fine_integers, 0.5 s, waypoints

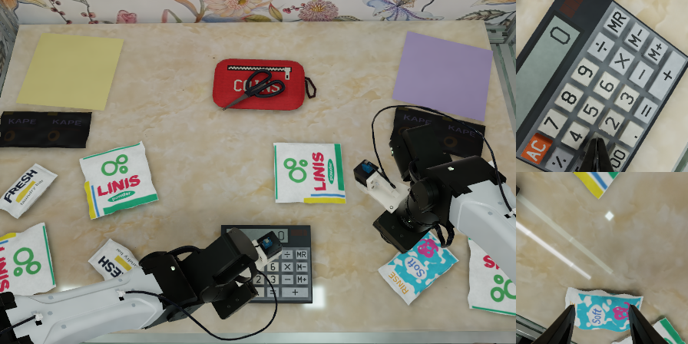R 252 -234 85, 10 3 -99, 67 -74 5, 51. L 175 34 31, 24 -38 -89, -84 -54 0, 0. Camera -8 1 864, 42 1 -91, 0 -100 -1
25218,-23365,8515,29183,11227,1662,5082,17474,3374,3109,25081,-13712,5914,0

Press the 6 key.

25213,-23371,8487,29203,11228,1645,5002,18160,2118,8441,24011,-13165,7750,0
